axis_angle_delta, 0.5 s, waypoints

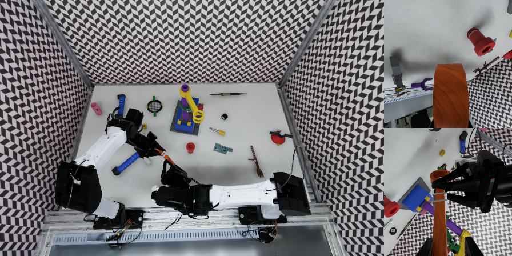R 170 80 200, 87 33 -37, 11 60 79, 35. L 247 121 138, -11 -68 -73, 70 -57 43, 16. Camera -92 19 943, 49 -3 -87, -3 -100 2

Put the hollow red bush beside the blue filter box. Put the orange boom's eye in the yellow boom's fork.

right position: -0.4 0.1 -1.3; rotation: -0.85 -0.31 0.42 3.1; gripper: 3.4
left position: 0.0 0.0 0.0; gripper: 0.0
